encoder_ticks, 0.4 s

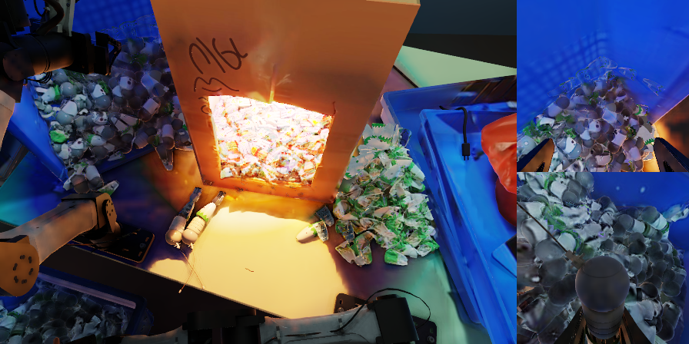R joints 114 181 145 -7 2 -16, -275 328 224, -26 68 -68, 81 54 23, 30. L joints 20 50 65 -47 14 11, 270 361 687, 86 4 -51, 3 -100 -2, 92. Camera -131 -88 1107, 47 15 -87, 30 -95 0
3342,4109,3702,1967,2072,1865,30,2270,2618,2789,1511,2213,2168,92

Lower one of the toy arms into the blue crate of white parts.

3343,4106,3715,1970,2067,1879,48,2270,2618,2789,1511,2213,2168,92
